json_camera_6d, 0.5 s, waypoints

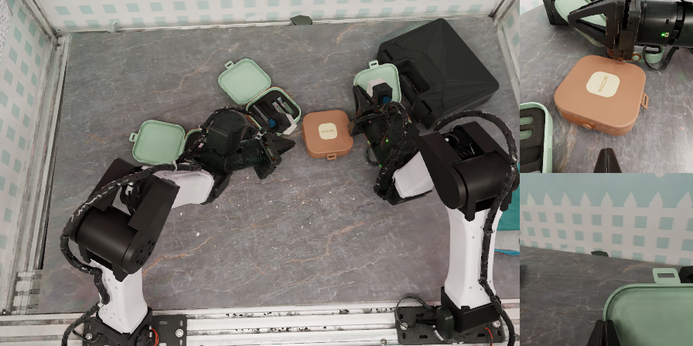R 219 -183 941, -31 -87 38, 95 -30 10, 3. L 63 -61 909, 83 -21 52, 43 83 -35, 0. Camera 880, -2 -37 -93
{"right": {"position": [0.219, -0.183, 0.941], "rotation": [-0.027, -0.390, -0.921, 0.950, -0.298, 0.098], "gripper": 0.003}, "left": {"position": [0.063, -0.061, 0.909], "rotation": [0.360, -0.513, -0.779, 0.435, 0.831, -0.347], "gripper": 0.000}}

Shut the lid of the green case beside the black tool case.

{"right": {"position": [0.219, -0.182, 0.943], "rotation": [-0.028, -0.395, -0.918, 0.949, -0.298, 0.099], "gripper": 0.035}, "left": {"position": [0.062, -0.060, 0.909], "rotation": [0.360, -0.517, -0.776, 0.440, 0.828, -0.348], "gripper": 0.000}}
